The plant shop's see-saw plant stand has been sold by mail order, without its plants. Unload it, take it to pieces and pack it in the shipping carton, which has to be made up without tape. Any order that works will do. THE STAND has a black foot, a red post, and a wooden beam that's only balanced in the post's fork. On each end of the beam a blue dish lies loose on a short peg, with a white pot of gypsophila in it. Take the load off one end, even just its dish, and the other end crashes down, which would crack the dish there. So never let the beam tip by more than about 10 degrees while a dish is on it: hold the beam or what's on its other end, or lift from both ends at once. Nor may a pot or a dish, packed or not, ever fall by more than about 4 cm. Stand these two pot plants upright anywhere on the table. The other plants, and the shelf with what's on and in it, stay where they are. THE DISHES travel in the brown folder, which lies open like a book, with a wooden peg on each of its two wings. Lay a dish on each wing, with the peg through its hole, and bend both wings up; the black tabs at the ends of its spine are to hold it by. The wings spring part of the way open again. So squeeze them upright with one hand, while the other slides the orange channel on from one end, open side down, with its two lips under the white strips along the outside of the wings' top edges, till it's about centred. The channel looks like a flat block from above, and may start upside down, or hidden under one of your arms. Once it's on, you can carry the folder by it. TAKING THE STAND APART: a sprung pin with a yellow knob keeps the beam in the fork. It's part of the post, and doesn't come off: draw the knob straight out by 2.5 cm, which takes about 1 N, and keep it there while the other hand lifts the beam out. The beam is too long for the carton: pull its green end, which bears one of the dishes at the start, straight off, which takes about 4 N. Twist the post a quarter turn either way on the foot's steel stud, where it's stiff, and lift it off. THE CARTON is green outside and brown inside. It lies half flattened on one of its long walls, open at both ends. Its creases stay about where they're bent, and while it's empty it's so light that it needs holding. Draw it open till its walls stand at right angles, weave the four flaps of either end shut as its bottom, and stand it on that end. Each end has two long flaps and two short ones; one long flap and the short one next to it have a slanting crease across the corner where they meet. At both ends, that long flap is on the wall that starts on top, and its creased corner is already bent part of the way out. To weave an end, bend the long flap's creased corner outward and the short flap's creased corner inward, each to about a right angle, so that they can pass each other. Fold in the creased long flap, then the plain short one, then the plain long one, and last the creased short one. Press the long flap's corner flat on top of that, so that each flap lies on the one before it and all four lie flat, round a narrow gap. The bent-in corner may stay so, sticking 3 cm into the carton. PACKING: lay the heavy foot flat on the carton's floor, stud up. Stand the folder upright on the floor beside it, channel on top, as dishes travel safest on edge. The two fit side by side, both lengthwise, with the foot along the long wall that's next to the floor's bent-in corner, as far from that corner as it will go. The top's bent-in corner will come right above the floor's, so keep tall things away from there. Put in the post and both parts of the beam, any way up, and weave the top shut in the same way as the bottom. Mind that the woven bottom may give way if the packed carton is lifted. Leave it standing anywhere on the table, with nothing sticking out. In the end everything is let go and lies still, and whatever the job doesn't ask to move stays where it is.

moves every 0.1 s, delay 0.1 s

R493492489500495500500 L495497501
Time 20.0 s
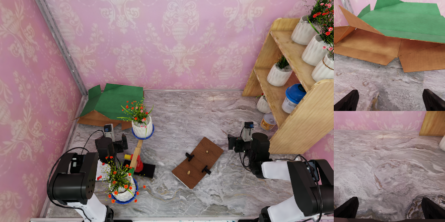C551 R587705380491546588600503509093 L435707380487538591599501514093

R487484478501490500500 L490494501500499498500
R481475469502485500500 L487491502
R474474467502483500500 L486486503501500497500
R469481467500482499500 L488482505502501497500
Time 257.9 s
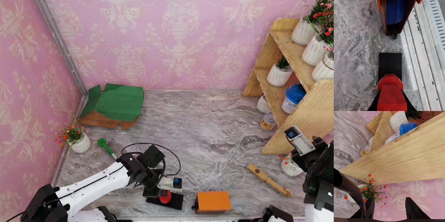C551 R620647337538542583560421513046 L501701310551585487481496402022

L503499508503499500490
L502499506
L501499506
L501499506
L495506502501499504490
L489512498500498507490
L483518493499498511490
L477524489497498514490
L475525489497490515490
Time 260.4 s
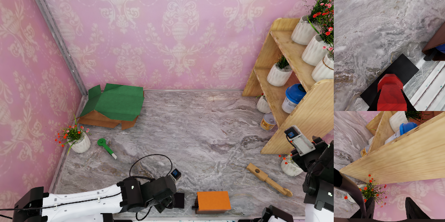C551 R620647337538542583560421513046 L502701311536586537571500430022

L474520496497467512490
L475519496497467511490
L476519496497467511490
L477518496497468510490
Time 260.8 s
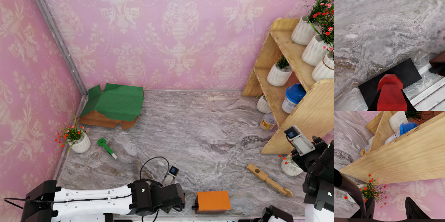C551 R620647337538542583560421513046 L502701311523586545589500454022

L479517495497468509490
L478517495496477509490
L479517494496485509490
L479519494496492509490
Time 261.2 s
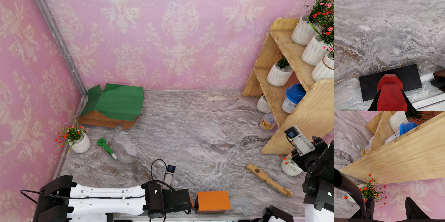C551 R620647337538542583560421513046 L501701312512586549597500475022

L480520493496496510490
L485514496498497508490
L489509499500497506490
L493504502502497504490
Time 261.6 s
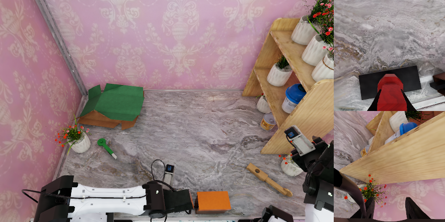C551 R620647337538542583560421513046 L501701312512586549598499478022

L496499505504497502490
L496499504504498502490
L496499504504498502490
L496499505504498502490
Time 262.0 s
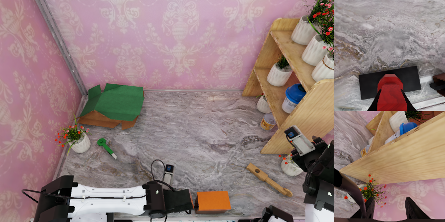C551 R620647337538542583560421513046 L501701312512586549598499479022

L496499505504498502490
L496499505504498502490
L496499504504498502490
L496499505504498502490
L496499505504498502490
L493504501502499505490
L491509497500499507490
L488514493498500509490
L485518490496500511490
L485519490496494510490
L485519490495488510490
L485519490495486509490
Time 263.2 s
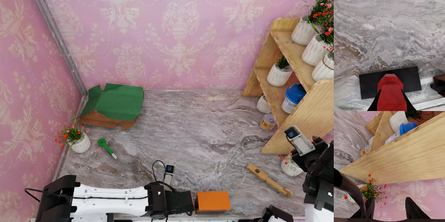C551 R620647337538542583560421513046 L501701311508586551599501483022

L486518491495486508490
L486518490494490507490
L486518490494494508490
L487517491495496507490
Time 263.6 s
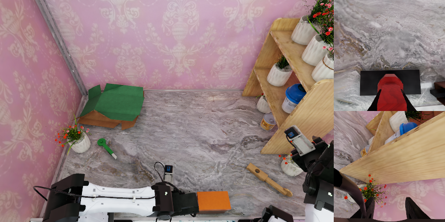C551 R620647337538542583560421513046 L501701312503586551600501493022

L488516492495498507490
L491512495497498506490
L494507497499499504490
L496503499501499503490
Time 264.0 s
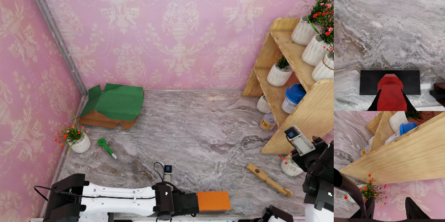C551 R620647337538542583560421513046 L501701312502586552600500495022

L498498502503499501490
L498499502
L498499501
L498499501
L498499501
L498499501
L498499501
L499499501
L498499501
L499499501
L499499502
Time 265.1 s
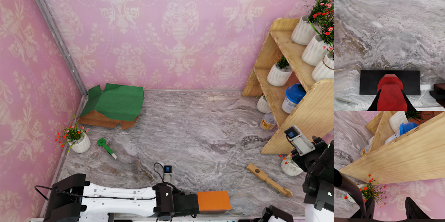C551 R620647337538542583560421513046 L501701311502585552600500496022

L499499502
L499499502
L499499502
L499499502
L499499502
L499499501
L499499501
L499499502
L499499502
L499499502
L499499502
L499499502
hold
L500496501
L501492501
L501486501501500499490
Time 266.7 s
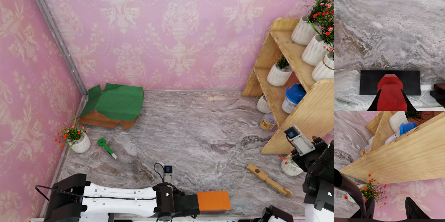C551 R620647337538542583560421513046 L501701311502585553600501496022

L501479502
L501476501
L500475501
L498474500
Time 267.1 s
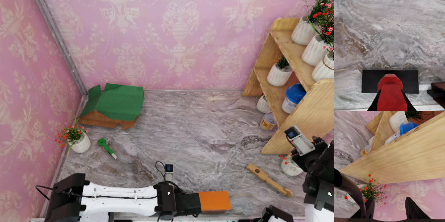C551 R620647337538542583560421513046 L502697312502585553600501496022

L496473500
L495471500
L495470500
L493470499500500500490
